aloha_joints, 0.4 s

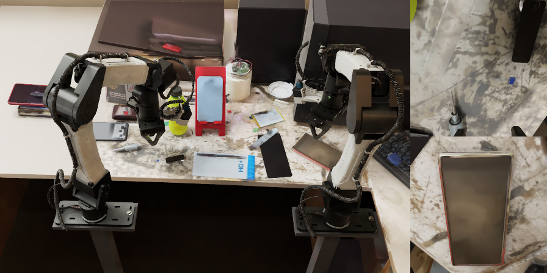R joints 1 84 63 -68 0 -51, 246 -304 113, 1 0 -100, 79 -62 1, 93. L joints -29 91 59 -59 0 44, 227 182 72, -1 0 -100, -96 -28 1, 33. Camera -661 4 1019, 69 2 -73, 3 -100 0
[-0.514, 1.583, 1.028, -1.025, 0.001, 0.775, 0.35, 0.021, 1.469, 1.097, -1.186, -0.005, -0.886, 0.99]

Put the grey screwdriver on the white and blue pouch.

[-0.306, 1.520, 0.978, -1.030, -0.007, 1.012, 0.36, 0.021, 1.469, 1.097, -1.186, -0.005, -0.886, 1.00]
